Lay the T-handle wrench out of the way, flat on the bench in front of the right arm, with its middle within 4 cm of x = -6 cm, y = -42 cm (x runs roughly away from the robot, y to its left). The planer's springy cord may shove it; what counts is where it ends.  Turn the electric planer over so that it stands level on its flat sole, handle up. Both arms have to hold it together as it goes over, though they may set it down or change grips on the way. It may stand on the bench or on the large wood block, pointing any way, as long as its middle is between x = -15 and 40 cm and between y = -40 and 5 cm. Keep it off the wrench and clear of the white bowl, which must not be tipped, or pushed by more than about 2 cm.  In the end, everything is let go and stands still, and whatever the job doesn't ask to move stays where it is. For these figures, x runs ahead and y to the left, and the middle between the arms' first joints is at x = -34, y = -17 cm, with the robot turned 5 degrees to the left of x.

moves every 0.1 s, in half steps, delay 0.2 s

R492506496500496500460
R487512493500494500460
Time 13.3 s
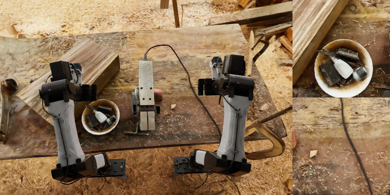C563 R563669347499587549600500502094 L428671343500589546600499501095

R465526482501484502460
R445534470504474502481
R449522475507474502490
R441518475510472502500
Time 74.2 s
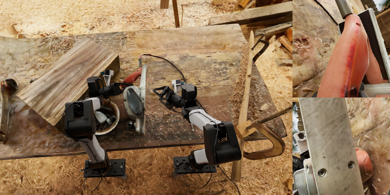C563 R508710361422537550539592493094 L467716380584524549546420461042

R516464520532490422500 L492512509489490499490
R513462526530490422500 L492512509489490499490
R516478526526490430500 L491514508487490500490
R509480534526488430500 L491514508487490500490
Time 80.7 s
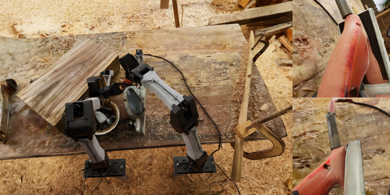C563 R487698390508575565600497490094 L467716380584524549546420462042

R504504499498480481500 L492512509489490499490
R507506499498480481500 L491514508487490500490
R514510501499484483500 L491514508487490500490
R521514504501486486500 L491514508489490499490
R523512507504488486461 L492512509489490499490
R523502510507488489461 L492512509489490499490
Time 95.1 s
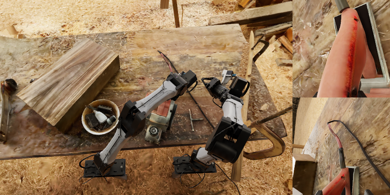C563 R571702376455543579554583486045 L522715370482586548573544448040

R487462497515486490500 L477512532513496516490
R487464497515486490500 L477512532513496516490
R487464497515486490500 L477512532513496516490
R487464497515486490500 L477512532513496516490
R487464497515486490500 L477510532513496516490
R487464497515486490500 L478510530513496516530
R487464497514486491500 L480510529511496514530
R489470496511488494500 L485508523509496511526
R491478495509492495500 L504500502498502494500
R493484495506496498500 L508496494495502491500
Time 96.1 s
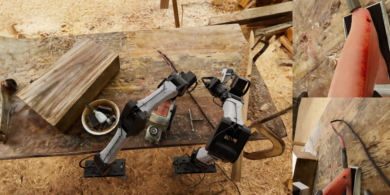C563 R570700376453541578556582490045 L520716372476582551571551452068

R495486494506496498500 L511494488494502489500
R496488495 L515484483492502491500
R496488495 L517474476492502491500
R496490495 L519458466494502489500
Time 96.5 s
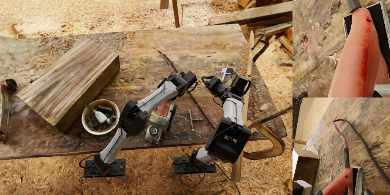C563 R570699376452540578557582492045 L520716372476582551571551452068

R496490495 L523442458493504488500
R497490497 L520426448493504488500
R497490497 L516414441491504486500
R497490497 L494412438493502488500
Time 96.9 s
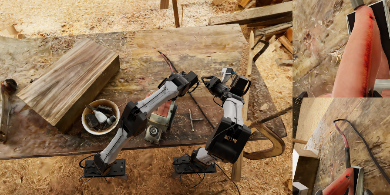C563 R569699376452540578557582493045 L519714371474582551571552452068

R497490497 L474410439493500488500
R497490497 L451416439491496486500
R497490497 L427410438493492488500
R499492496 L434422448491492489500
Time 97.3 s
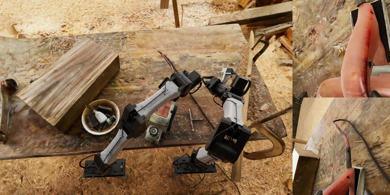C563 R569699376452540578557582493045 L519705365475582551572551453068

R500496497 L445438460493488482500
L449456462493486482500
L457470463491488482500
R499504498 L453462464494484479500
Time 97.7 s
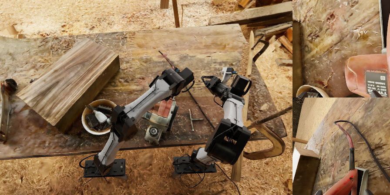C563 R569697376452539578558582495045 L507695362470581551573554458068

L455458464497484477500
R499504498 L454462462495486478500
R499504498 L475468466495490478500
R499504498 L485472469495492478500
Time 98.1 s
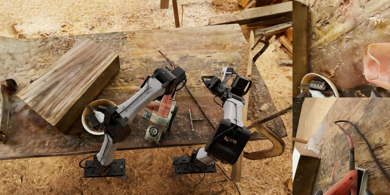C563 R569697376452539578558581496045 L495692360463580547576555465068

R499504498 L490478469495494478500
R499504498 L488480469492494478500
L488476469494496477500
L493474469495496478500
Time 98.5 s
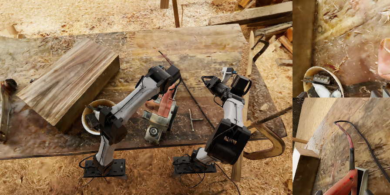C563 R569697376452539578558581496045 L489690359460580545578555470068

L498478468495498478500
L505482471495500478500
L503484472494498479500
L503482472495498478500
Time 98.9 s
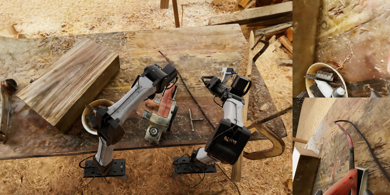C563 R569697375451539578558582495045 L486689358459580544579555473068

L503482472495498478500
L509482472495500478500
L511482473495502478500
L516484472495502478500
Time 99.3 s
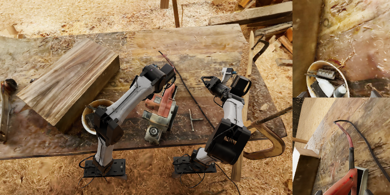C563 R569697375451539578558582495045 L483688358458580543580555475068

L517486473495502478500
L517484473495502478500
L517484473495504478500
L517484473495504478500
L517484473495504478500
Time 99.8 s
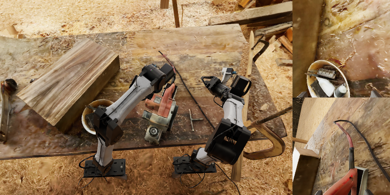C563 R569697375451539578558582495045 L483688358458580543580555476068

L517486473495504478500
L517486473495504478500
L520488476494504479500
L522496480492504481500
L522500480492504481500
L523500481492504481500
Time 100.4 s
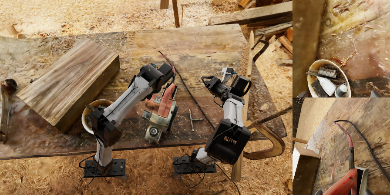C563 R569697375451539578558582495045 L482686357459580544581554476068

L522500480492504481500
L523500481492504481500
L522500480492504481500
L523500481492504481500
L523500481492504481500
L522500480492504481500
L522500480492504481500
L523500481492504481500
L523500481492504481500
L523500481492504481500
L523500481492504481500
L523500481492504481500
L522500482492504483500
L519500485493504485500
L514504489494502489500
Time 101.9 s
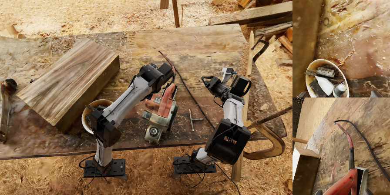C563 R569697375451539578558582495045 L483686357460581543582553476068

L514504491494502492500
L512504493495502494500
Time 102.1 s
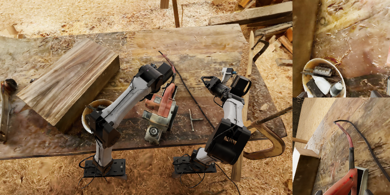C563 R569697375451539578558582495045 L484686356464583542583549475068

done
